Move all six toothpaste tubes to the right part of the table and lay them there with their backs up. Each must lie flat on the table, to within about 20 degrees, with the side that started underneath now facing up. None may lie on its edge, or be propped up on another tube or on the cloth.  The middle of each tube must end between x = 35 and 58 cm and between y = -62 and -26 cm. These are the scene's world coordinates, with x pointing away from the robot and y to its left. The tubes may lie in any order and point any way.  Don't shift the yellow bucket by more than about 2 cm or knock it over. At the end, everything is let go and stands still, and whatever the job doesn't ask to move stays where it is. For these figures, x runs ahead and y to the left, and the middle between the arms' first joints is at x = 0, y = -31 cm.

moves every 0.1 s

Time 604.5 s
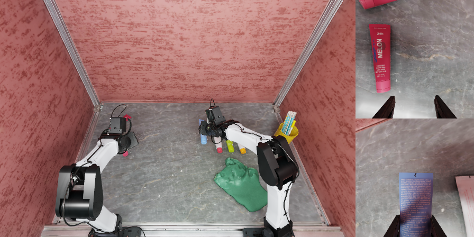C551 R536707399476580556596529500034 L442705376504585552590474536051

R519512500499501483490 L473518496493494515500
R515510501499501485490 L476517496493495513500
R513508501500501487490 L479516497494495512500
R511508501500501488490 L481518497494495511500
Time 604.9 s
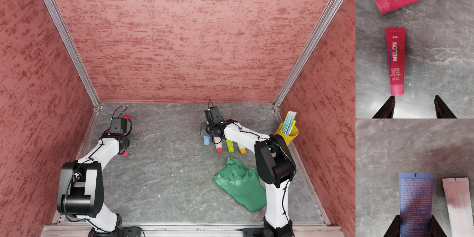C551 R540710400486582556598518499034 L437708375492587549591486539051

R509509499499500488490 L483518497494495510500
R507509498499500489490 L484516497495496510500
R506508499499500489490 L485516498495496510500
R506508498499500489490 L485515498496496509500
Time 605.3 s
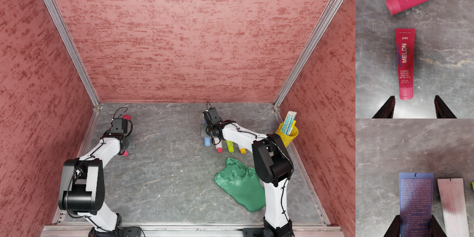C551 R542712400492583556599510499034 L434710375485587547591493542051

R506506498499501491490 L488515498496496508500
R505504498499501493490 L491513498497497506500
R505502498499501495490 L493512498497497504500
R504501498499500495490 L495512498497498503500
